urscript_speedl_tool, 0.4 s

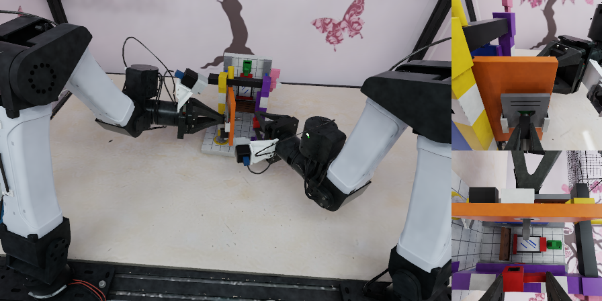R 92 418 538, -52 4 85, -2 -100 3, 40. L -8 415 544, 99 14 6, 6 -1 -100, 10. Camera 543, 2 69 72, 100 -3 0

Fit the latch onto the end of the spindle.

speedl(in_tool([-0.001, 0.001, 0.001, -0.01, 0.00, 0.00]), a=5) # right
rq_move(255) # right
speedl(in_tool([0.000, 0.000, 0.000, 0.00, 0.00, 0.00]), a=5) # left
rq_move(255) # left
